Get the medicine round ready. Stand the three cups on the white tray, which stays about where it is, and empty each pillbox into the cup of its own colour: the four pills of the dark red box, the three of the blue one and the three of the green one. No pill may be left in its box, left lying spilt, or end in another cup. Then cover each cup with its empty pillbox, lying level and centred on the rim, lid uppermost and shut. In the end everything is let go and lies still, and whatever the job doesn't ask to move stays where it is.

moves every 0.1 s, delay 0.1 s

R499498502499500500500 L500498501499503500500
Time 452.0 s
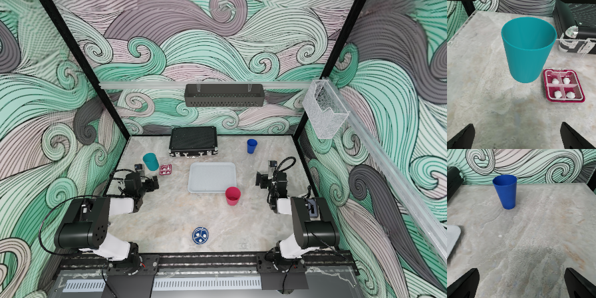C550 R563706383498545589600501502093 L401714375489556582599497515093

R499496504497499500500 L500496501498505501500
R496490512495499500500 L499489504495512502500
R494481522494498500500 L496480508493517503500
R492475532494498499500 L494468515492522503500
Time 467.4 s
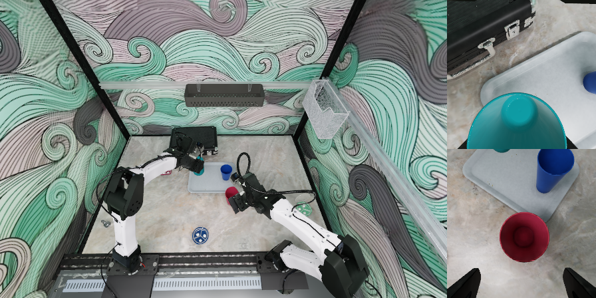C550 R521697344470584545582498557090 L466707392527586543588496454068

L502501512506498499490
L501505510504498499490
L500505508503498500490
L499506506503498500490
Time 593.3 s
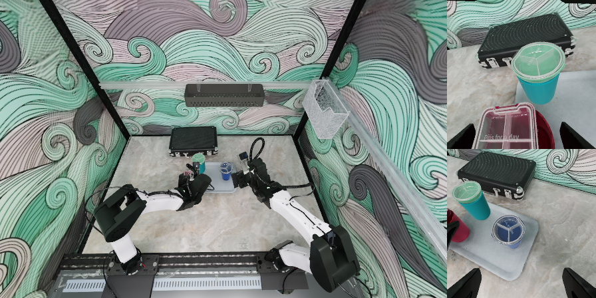C550 R524684371468560573591498541089 L462703374483545588597521508092

L505484502502501497500
L506483503503501496500
L504480504505500496500
L501474507509497497500
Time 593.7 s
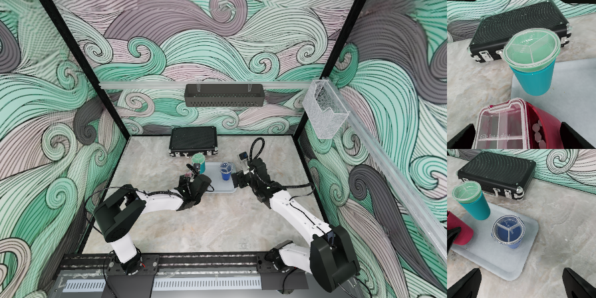C550 R524684371468560573591498541089 L464706373488551585598521502092

L499472508510496497500
L498473508509496498500
L497476507508495499500
L497482506506496500500
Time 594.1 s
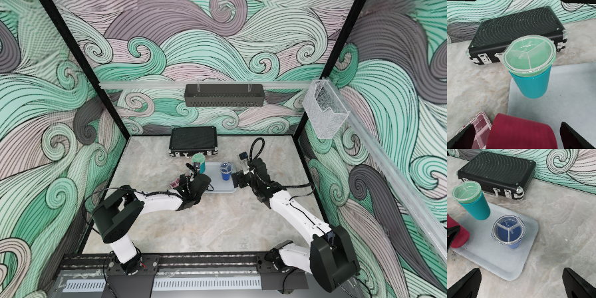C550 R524684371468560573591498541089 L464702374488548587598517504092

L497491503504497501500
L497498501
L498501500
L499502499
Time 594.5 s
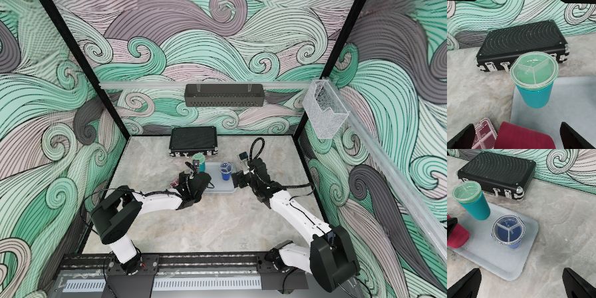C550 R524684371468560573591498541089 L464699375486544589598517508092

L500503499
L500503499
L500503499
L500503499
L500503499
L500503499
L500503499
L500500499
L500497498
L499488497
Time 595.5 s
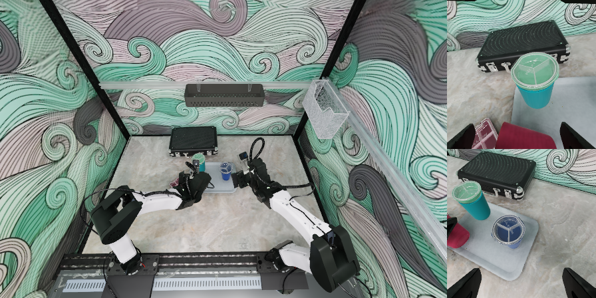C550 R524684371468560573591498541089 L464699375485544589598518507092

L498479497
L494472495499504498500
L491471493499507497500
L482478488497513497500
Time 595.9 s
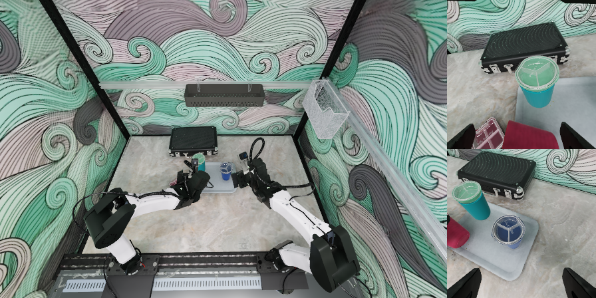C550 R524684371468560573591498541089 L463691373488544589599517505092

L474491483494518498500
L468501481492522498500
L473501481492526497500
L478500480492528496500
